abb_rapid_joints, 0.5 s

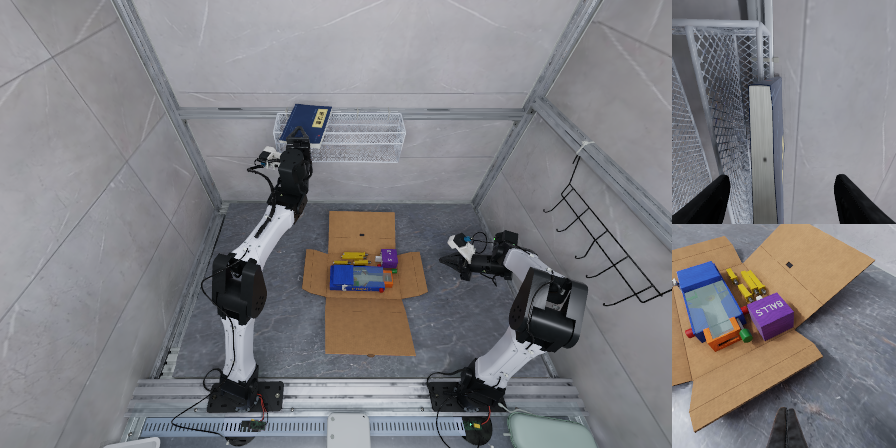R joints -22 102 66 -42 -59 -74, 373 -300 114, 42 75 -51, 86 -51 -3, 0. L joints -19 117 111 16 -19 -88, 608 165 417, 99 2 15, -15 2 99, 70. Camera -114 64 889, 64 -1 -77, 0 -100 1
T_ROB_R: MoveAbsJ [-21.7,102.5,66.2,-41.6,-58.6,-74.4], vmax, fine, tool0;
T_ROB_R: g_MoveTo 0.0;
T_ROB_L: MoveAbsJ [-19.5,116.9,110.5,15.9,-18.9,-88.1], vmax, fine, tool0;
T_ROB_L: g_MoveTo 69.9;

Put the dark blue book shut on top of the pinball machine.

T_ROB_L: MoveAbsJ [-19.4,117.6,111.1,15.3,-18.2,-88.3], vmax, fine, tool0;
T_ROB_L: g_MoveTo 70.0;
